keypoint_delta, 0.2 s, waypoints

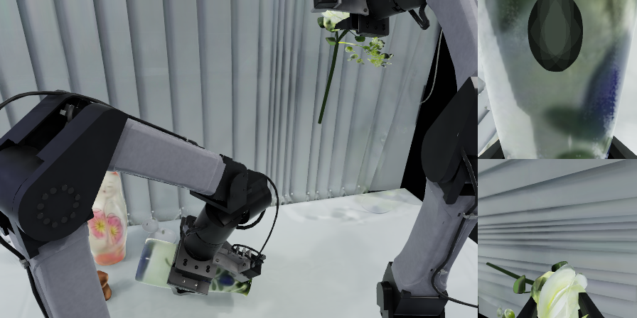R 182 67 751, -48 33 81, -3 -93 36, 33. L -98 474 539, -39 86 34, -9 33 -94, 81. Camera 560, 0 43 90, 100 0 0

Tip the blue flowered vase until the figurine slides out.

R500500501498470511500532487 L503507500479475529473508452
